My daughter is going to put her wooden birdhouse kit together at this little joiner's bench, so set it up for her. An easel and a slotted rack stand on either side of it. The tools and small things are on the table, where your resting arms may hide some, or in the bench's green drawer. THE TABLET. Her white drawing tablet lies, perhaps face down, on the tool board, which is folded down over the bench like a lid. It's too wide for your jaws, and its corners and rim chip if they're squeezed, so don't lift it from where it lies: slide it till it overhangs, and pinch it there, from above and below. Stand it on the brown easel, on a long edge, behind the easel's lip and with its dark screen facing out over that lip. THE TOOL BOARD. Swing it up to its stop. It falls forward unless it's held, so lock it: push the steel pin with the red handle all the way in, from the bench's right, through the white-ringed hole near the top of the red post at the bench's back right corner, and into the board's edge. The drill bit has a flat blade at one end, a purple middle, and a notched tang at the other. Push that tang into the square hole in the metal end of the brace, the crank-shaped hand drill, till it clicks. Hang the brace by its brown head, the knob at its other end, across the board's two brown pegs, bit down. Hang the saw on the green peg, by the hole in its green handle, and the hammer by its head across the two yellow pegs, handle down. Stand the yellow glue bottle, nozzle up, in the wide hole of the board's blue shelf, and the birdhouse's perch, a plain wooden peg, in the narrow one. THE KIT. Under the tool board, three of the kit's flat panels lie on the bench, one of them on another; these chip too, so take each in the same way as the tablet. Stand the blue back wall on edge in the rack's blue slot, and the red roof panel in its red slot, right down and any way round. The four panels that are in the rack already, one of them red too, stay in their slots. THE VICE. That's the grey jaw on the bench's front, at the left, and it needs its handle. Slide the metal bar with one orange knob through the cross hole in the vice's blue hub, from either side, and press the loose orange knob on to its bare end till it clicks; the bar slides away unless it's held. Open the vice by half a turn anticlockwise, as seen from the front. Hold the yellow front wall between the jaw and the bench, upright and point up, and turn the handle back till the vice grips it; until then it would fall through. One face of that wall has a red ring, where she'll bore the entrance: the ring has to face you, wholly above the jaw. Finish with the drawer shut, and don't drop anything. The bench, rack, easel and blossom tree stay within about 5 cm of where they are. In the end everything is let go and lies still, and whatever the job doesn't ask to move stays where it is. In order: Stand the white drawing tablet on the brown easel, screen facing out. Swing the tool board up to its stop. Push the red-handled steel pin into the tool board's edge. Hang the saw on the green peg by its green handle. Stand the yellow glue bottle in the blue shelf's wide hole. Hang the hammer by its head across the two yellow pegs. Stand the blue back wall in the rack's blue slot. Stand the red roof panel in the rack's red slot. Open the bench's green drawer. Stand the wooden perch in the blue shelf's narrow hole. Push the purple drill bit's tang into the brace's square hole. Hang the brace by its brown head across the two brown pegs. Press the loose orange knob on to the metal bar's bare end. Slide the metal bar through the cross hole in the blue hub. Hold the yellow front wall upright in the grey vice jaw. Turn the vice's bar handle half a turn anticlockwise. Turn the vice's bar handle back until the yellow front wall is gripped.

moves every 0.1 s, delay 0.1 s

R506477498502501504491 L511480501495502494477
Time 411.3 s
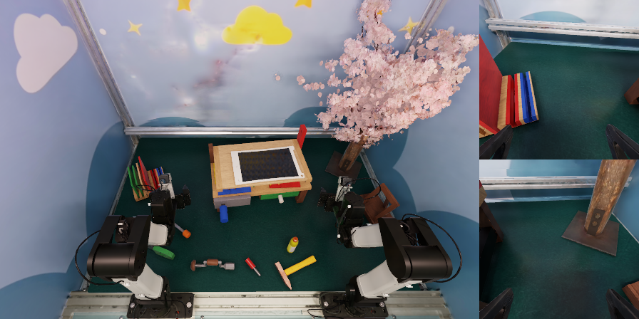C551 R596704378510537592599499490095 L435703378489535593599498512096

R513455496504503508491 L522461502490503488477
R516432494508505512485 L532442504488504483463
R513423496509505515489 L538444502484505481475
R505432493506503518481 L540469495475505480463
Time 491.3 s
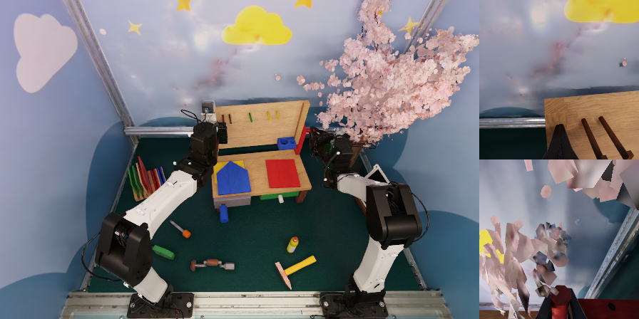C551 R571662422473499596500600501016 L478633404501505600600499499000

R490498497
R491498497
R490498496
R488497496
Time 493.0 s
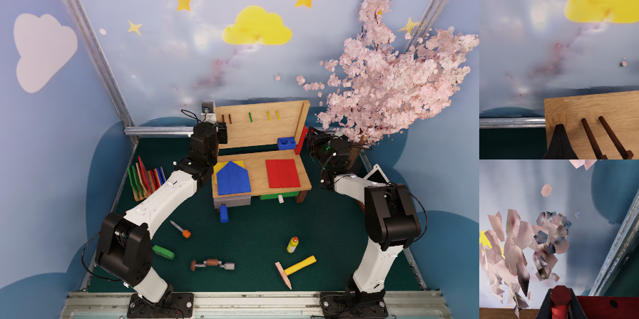C551 R570662422477499597500600501016 L478633404501505600600499499000

R497499499500499500506 L505500474
R498500500 L505496463
R500500500500500500519 L504494457501501500514
R501500500500500500519 L500496456500502502506
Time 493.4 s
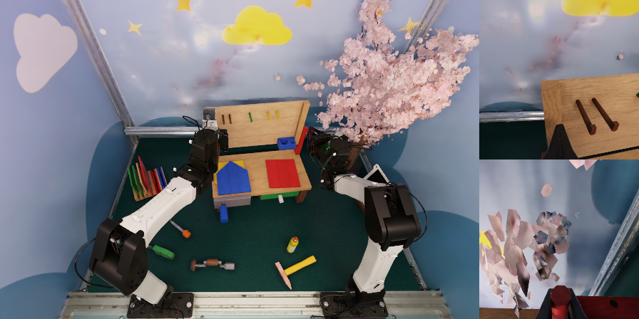C551 R569662422477499597500600501022 L480635395503507600600500497003

R503499500500500500514 L492506462497504507506
R508498501 L488516468493507511500
R509498495 L488524472490511515508
R511498490 L489528474488514518506
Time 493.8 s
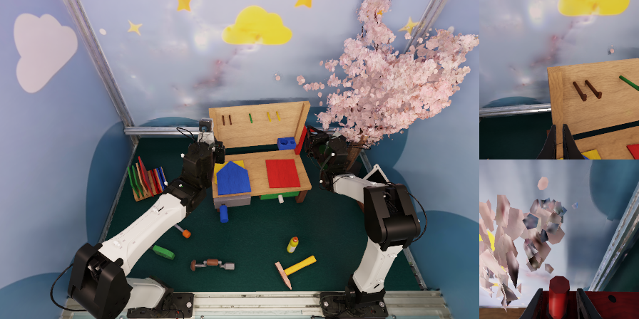C551 R568663421476501597501600499036 L477637384507511599599506492010

R513496478 L488532475487516520510
R516491471502502500500 L490533474487517520507
R514488465498502499500 L492535473486518521510
R512483464496502499500 L493535472486519521507
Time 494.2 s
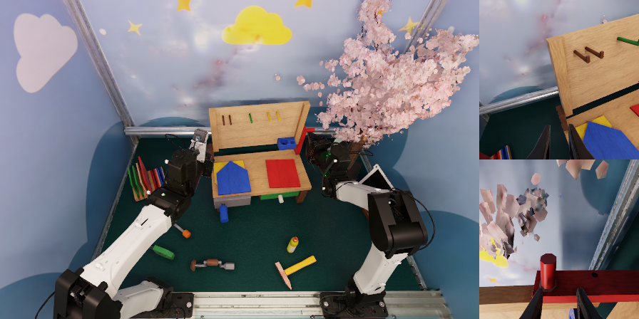C551 R568665412474505596501600495036 L471645377516524596595521478022

R506478464490501497500 L492535471486520520510
R502480463483501496500 L492536470486520520507
R502493476484501496500 L497528477489515515500
R501499477481501494505 L498528477489516515506
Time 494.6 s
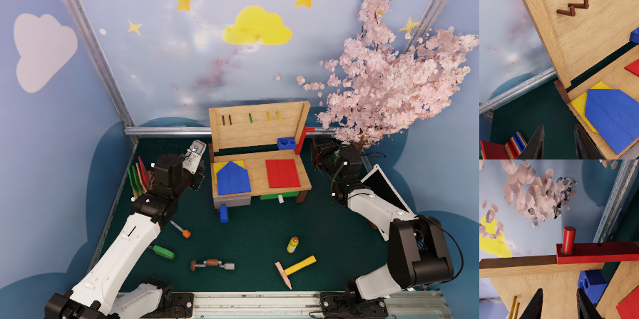C551 R567656399471513595504599487036 L466653370524540588586533461032

R502501476478502492505 L495530475488516516506
R501498468476502489505 L489531472488517518508
R501489463478502486500 L489531469487518518505
R505492462479503483500 L490532468487520519500
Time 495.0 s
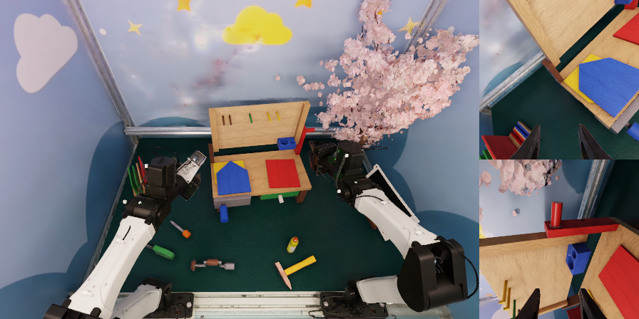C551 R562654390469534589513594468043 L462661364528554580575540447042

R507501462478503480500 L490533467486520519500
R509508461479503477500 L490531467487520519500
R510508461481503475500 L489529467487520518500
R512505460486503473506 L489527467488521518500
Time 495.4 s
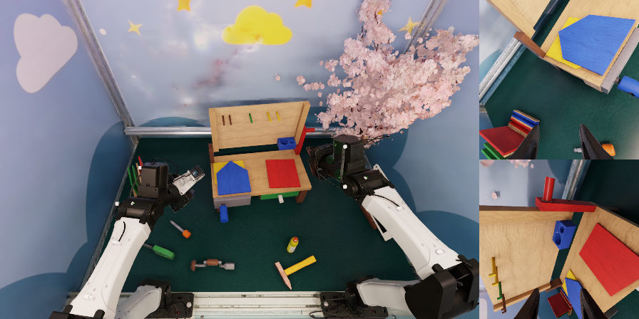C551 R558653377473555579531582453043 L458671355528570566557543430042

R513501461490503472506 L488526467487521518500
R515499462493502471505 L488526467487521517500
R516497465496502471500 L488527468487520517500
R517497467499502471500 L488527469486520517500
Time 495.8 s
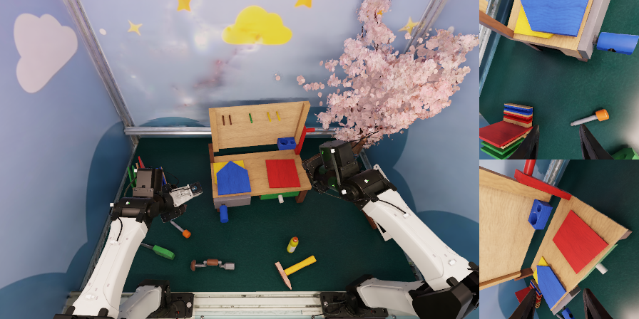C551 R555654364483568571554567449050 L452679347525581552537542417042

R518498468502501471500 L487529468486519518500
R518497469505501471505 L484531467485518519500
R519497471507500471505 L482533466484518519500
R519503472508500471500 L481535465483518519500
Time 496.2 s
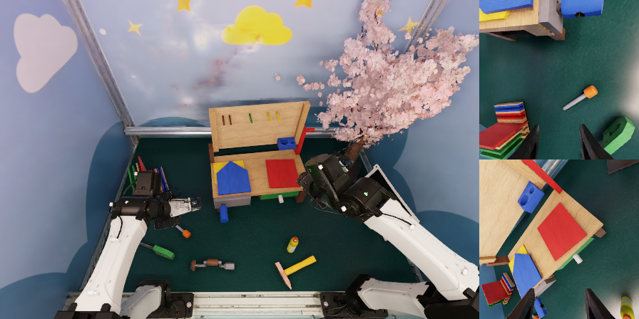C551 R553654351492569572573553457054 L448686340518590539515537408042

R520507473509500471500 L480535464483518519500
R519509474512499472500 L480533464483517519500
R518507475514499473500 L479532464483517520500
R518508475516498475500 L479531465483517520500
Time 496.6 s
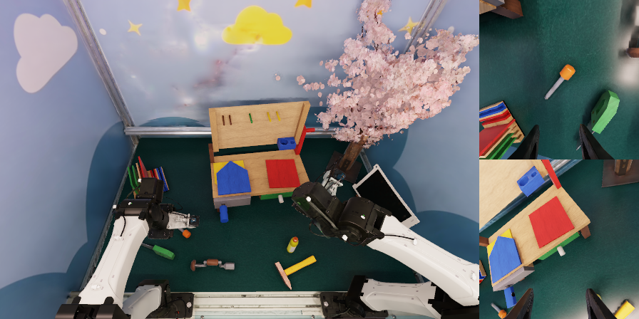C551 R552659338499566575589535471054 L443695331506597525495525403042

R517508477518498477500 L480531464483518520500
R516513478519498480500 L481529465483518519500
R515515479520498482500 L481528465483518519500
R515508489517501488500 L485520473487514514500
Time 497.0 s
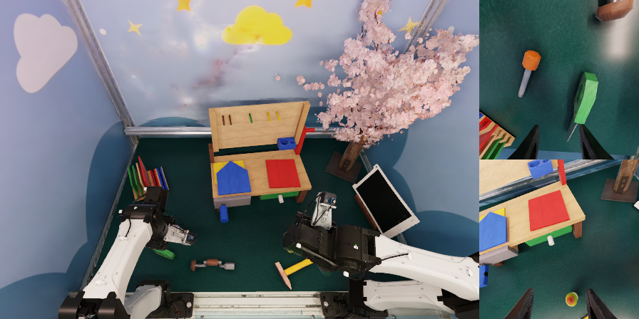C551 R552667327500557582598517488054 L437704324491599513477511403042

R513510492517502491500 L490511480490509509500
R511514493517502493500 L495504488494506505500
R508519490516499491500 L498503490495504503500
R505524493515499493500 L499503490495503502500
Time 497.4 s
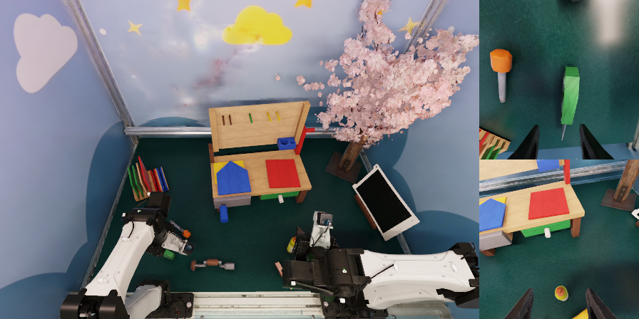C551 R552676320499549587600508496055 L435706321486599510471505404042

R504524496515500496500 L500503490495503502500
R502527497514500497500 L500503490495502501500
R498529499513500499500 L500502491496501501500
R495530502511501502500 L500501493497500500500
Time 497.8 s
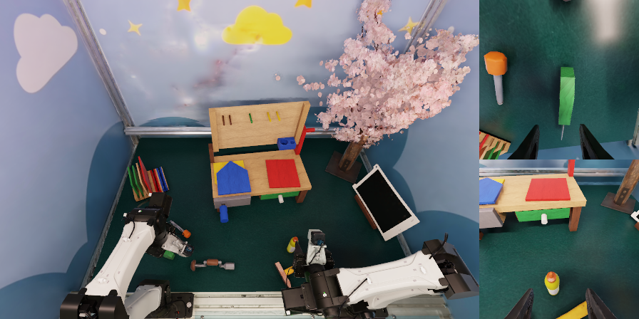C551 R553689316500543590600499501055 L435706320485599507469502405042

R494529505510501504500 L500501496
R493519505509500505500
R492514506509500505500
R492511507508500504500
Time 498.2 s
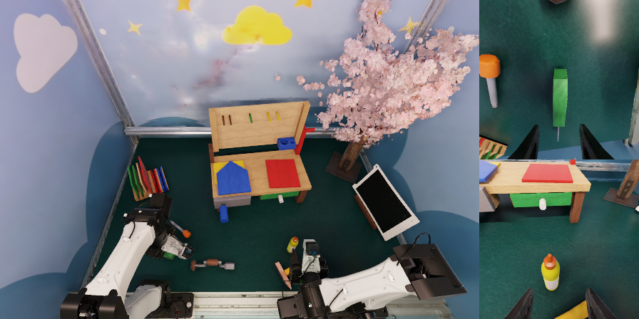C551 R552699316499541591600500501055 L435706319485599505469500405042

R494511508508500502500
R496509508508500501500
R497506508508500501500
R498503508508500500500
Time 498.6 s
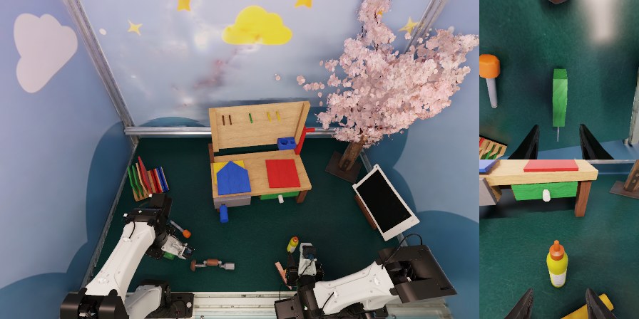C551 R550705316498541591600503501055 L435707319485599505469500405042

R499502509508500499500
R500501509508500498500
R501501509508500497500
R501501509508501497500
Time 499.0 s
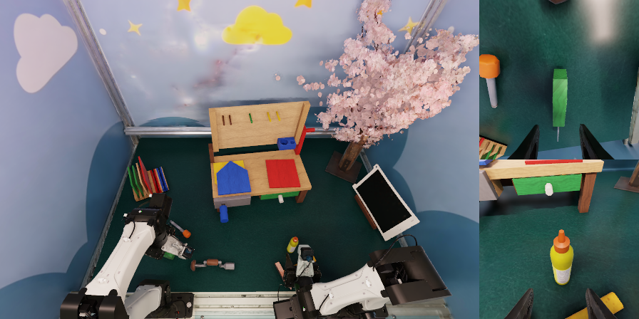C551 R549708315496541591600504502055 L435707319485599505469500405042

R502498509508501497500
R503495509508501497500
R504492509508501497500
R505491509508501497500
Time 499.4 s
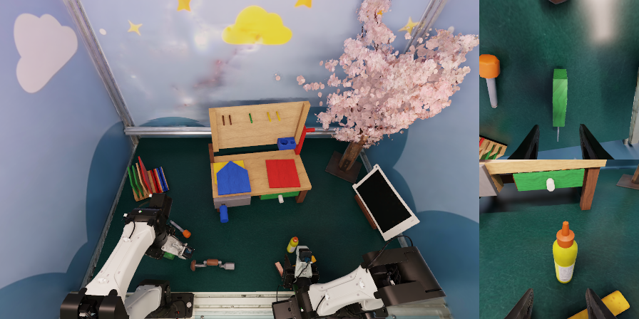C551 R548710315496541591600505503055 L435707319485599505469500405042

R505491509509501497500
R505491509509501497500
R505492508507501497500
R504494506505501497500
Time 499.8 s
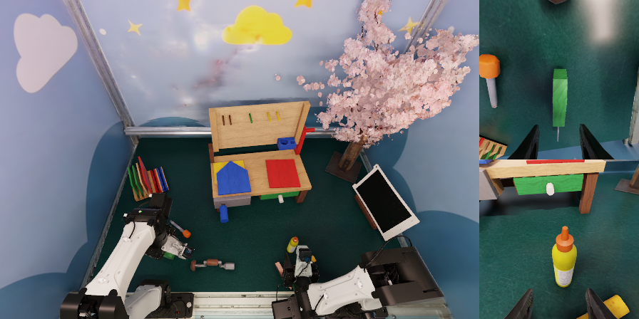C551 R549709317497537593600503502055 L435707319485599505469500405042

R503495503503500498500
R502497501
hold
hold
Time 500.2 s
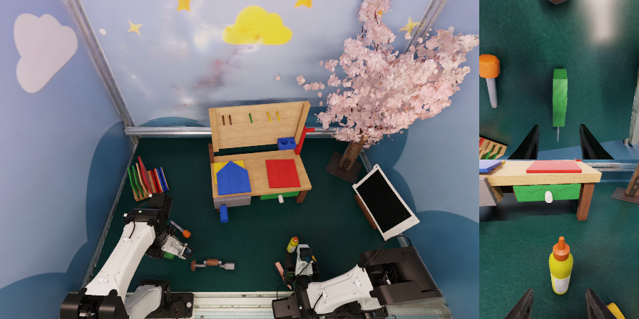C551 R550708318498534594600501502055 L435707319485599505469500405042

hold
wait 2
R499506511499501501500 L496511501
R498512522498501501500 L491523502
R496513527498501503500 L490529503
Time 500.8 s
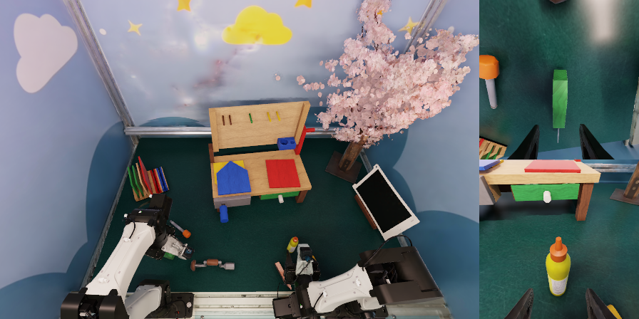C551 R553710321501535594600498499055 L434710318485599505469500405042

R486510524498498504500 L490527507501502500500
R479506517499496505500 L494519511503503501500
R478503512499495505500 L496513511504503500500
R480501506499495506500 L498507509504502500500
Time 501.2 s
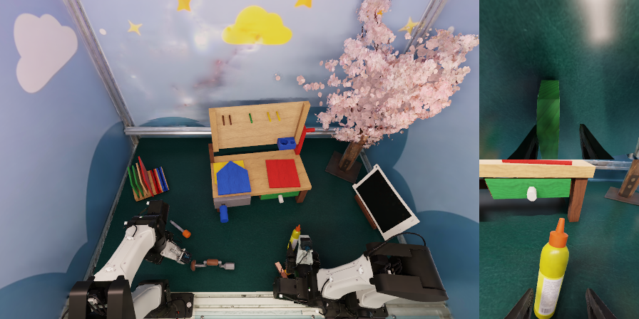C551 R553712328503534594600497498055 L432717318485599504468498405042

R484501502498496505500 L498503507
R486501501498497505500 L499501505
R489501500497498505500 L499500503
R490502500497499505500
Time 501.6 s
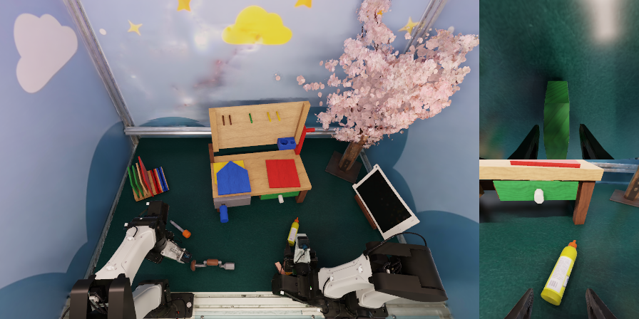C551 R552712328501533594600497500055 L432718319484599506467501405042

R491502500497499505500
R492501500498499504460 L499500500499500500466
R493500500498499503460 L500500500499500500466
R495500500499499502465 L500500501500500500476
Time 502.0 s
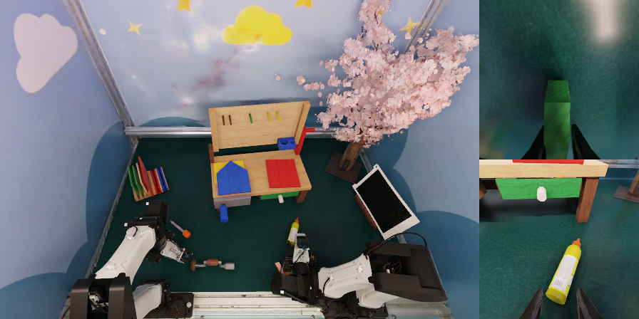C551 R550713328499536593600500501016 L431718319484599506467501406016

R497499500500500502485 L500499500500500500486
R498494500 L500497501500500500486
R499491500 L500495500500500500486
R499479503 L500486501
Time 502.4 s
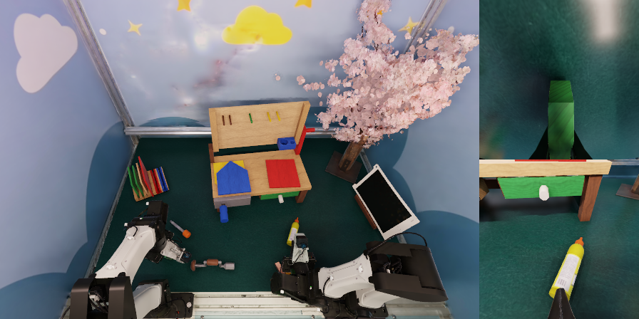C551 R550712328498536593600501501000 L431718319484599506467501406016

R500470505 L500476502501499500490
R502463512500499498500 L500470510505497500490
R503463517500498496500 L501469515508495500490
R504470517499497493500 L501474513508495500490
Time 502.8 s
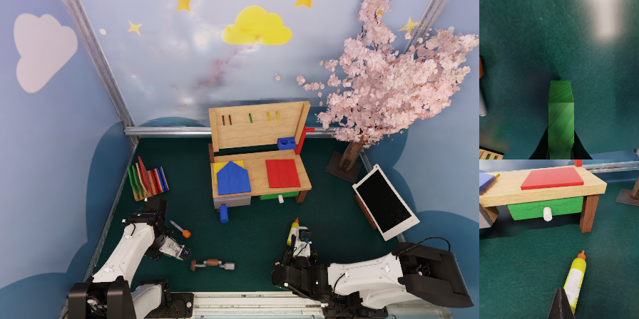C551 R549701332498535594600508499000 L431712322484598509468504405016

R500472520499495492500 L502479517509493499490
R495471524499494493500 L503482522512492499490
R494467528500493495500 L504482528515491499490
R491474520500493497500 L504485525513493499490
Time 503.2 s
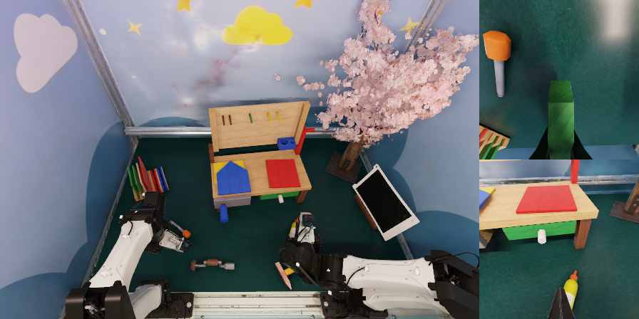C551 R552692340500536593600502499000 L431708326484598514475510404016

R489473520501492499500 L503485529515492500490
R489472523501492499500 L502485533517491500490
R490465529501493500500 L503484538519490500490
R489469522502494502500 L502486533516492500490
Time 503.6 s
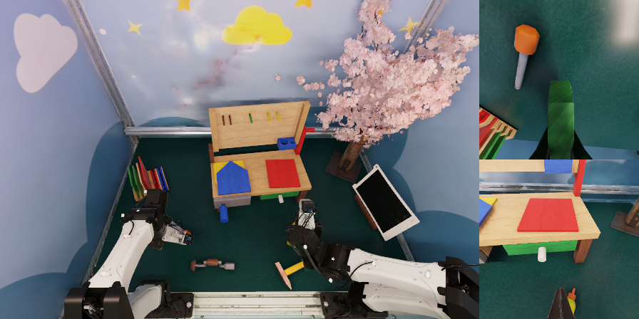C551 R552685347498537593600499502000 L432707331483596523481520404016

R487469522502492502500 L502486534517492500490
R489471524501492501500 L501486537518491500490
R491466531501493501500 L502486541520490500490
R490472523501494502500 L502488534517492500490
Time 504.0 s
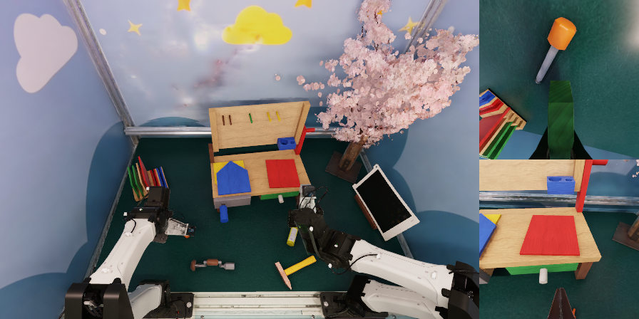C551 R551675356495535593600501505000 L433706339481593532488530405016

R488477523501493500500 L502489534518491499490
R490479525500492499500 L501490535519490499490
R492473533500493500500 L502493538520490499490
R491477524501494501500 L502494530516492500490
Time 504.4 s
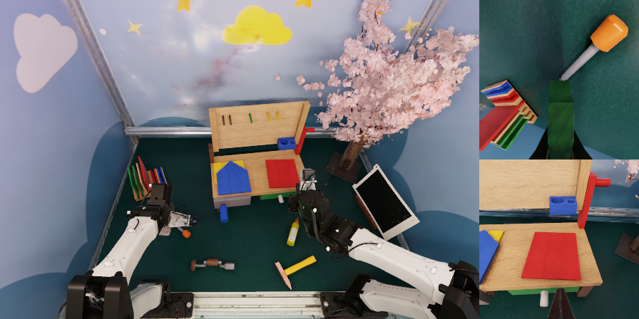C551 R551668365492535593600501508000 L433706346479588542495542409016

R489477523501493501500 L502494532517491500490
R489480526500492500500 L502493534519490500490
R491474534500493500500 L502495538521489499490
R492479526500494500500 L501493531518491499490
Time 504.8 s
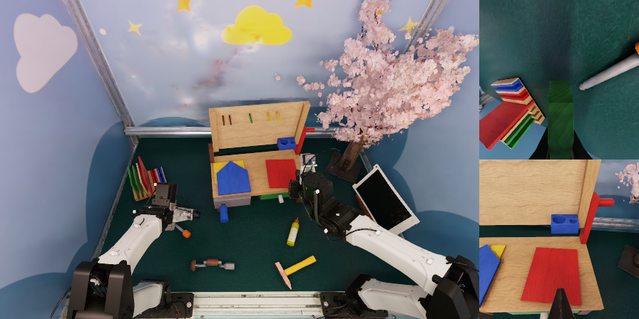C551 R550661374489534593599501511000 L434708353475584549501550414016

R490480525500493500500 L501492533519491499490
R490482527500492500500 L502492536521490499490
R492478535500493500500 L503496539522489499490
R492483526500494500500 L502493532519491499490
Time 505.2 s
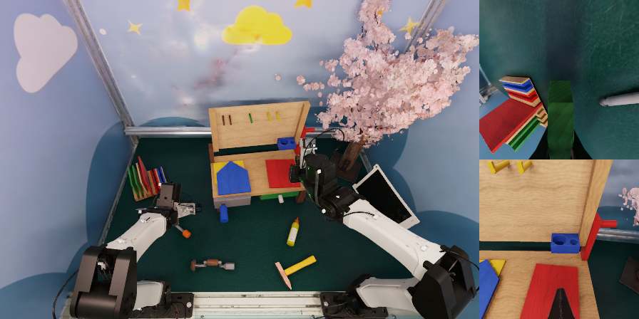C551 R550654383486534593599501515000 L434710360471578555507559420016

R490483526500493500500 L502492533520491499490
R490484529500493500500 L502492535522491499490
R492482538500493500500 L503498536522490499490
R493488527500495500500 L502494528519492499490
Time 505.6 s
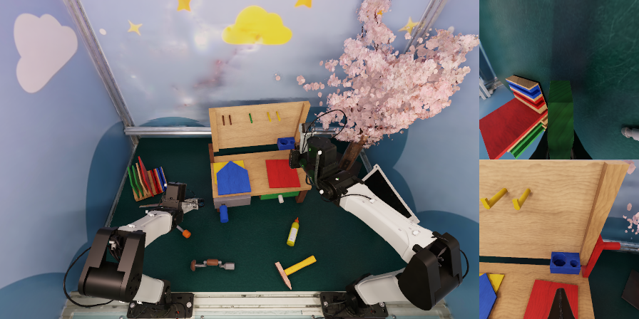C551 R549648393482534592598501518000 L434714366467573561511567426016

R491493524500494500500 L502493525518493498490
R489497522500495500500 L502493523517494498490
R490496527501495501500 L502499521515495499490
R492498524501496501500 L503500517513496499490
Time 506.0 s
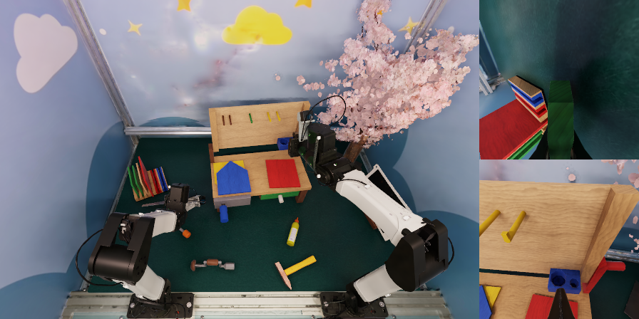C551 R548646401480534592598501521000 L434718370465568564515572432016

R492499519501497501500 L503492515512497499490
R492498516501497501500 L503489513511497499490
R491498514 L503488510509498499490
R493500514 L502489509508498499490
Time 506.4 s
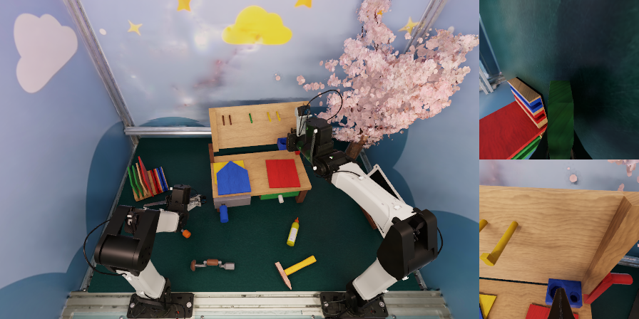C551 R547647405479534591597501523000 L434719372464565566515574435016

R493501513 L502490508508498499490
R493501513 L502490508508498499490
R493499513 L502491507507498499490
R494498511 L502493505505499499490
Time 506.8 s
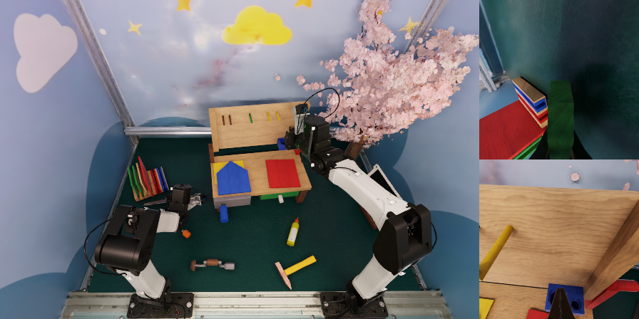C551 R546648408479535591597500523000 L434717373463563569517577439016

R495497508 L500496503
R496497506
R496496505
R496496505
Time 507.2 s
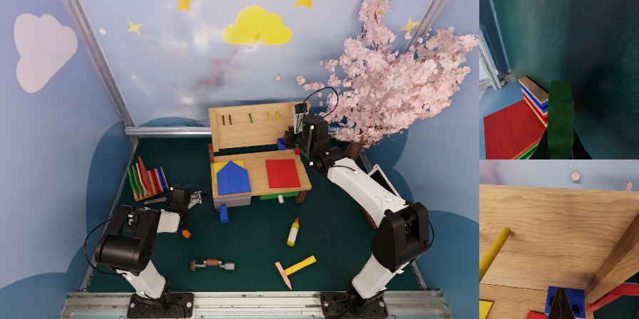C551 R546648409479535591597500523000 L434716374463561571517579441016

R496496505
R496497505
R497497504
R498497502
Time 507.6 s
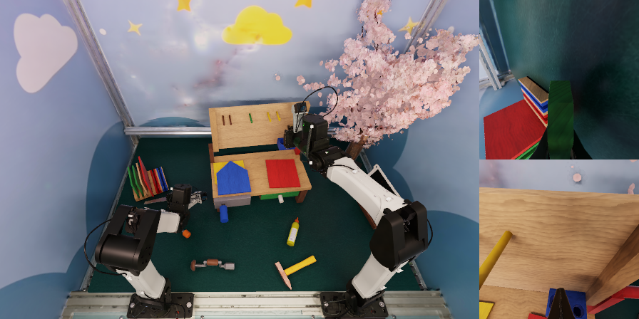C551 R545648410477535591597501524000 L434716374463561571517579441016

R499497501
R500497501
hold
hold
